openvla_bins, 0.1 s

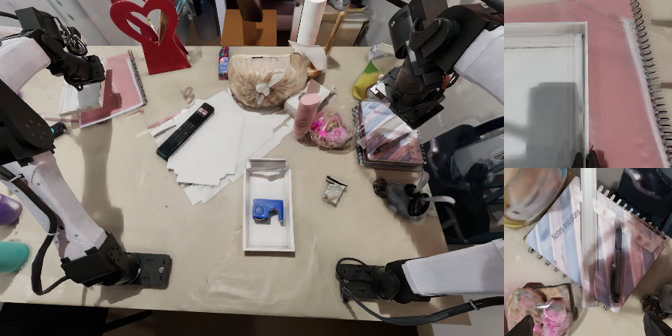R 339 -140 477, 43 9 90, 53 78 -33, 80. L -497 -297 675, -9 -19 98, 97 -23 5, 3. Camera 580, -2 -37 -93

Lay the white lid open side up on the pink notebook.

128 128 128 128 128 128 222 128 125 130 127 126 124 0
